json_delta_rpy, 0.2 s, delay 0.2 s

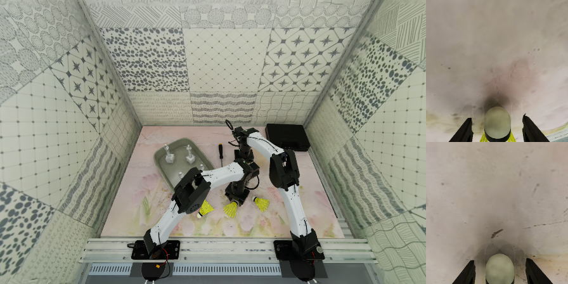R 433 -109 17, -1 0 -100, 4 -100 0, 50. L 200 -54 23, -25 1 -97, -54 -83 13, 49. Camera -108 56 863, 64 1 -77, 0 -100 -1

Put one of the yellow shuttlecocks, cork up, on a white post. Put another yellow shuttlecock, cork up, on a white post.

{"right": {"position": {"x": 0.4, "y": 0.9, "z": -0.6}, "rotation": {"roll": 0.2, "pitch": 0.0, "yaw": 0.0}, "grip": 0.50}, "left": {"position": {"x": 0.3, "y": -1.1, "z": 0.2}, "rotation": {"roll": -0.2, "pitch": -0.3, "yaw": 0.1}, "grip": 0.51}}
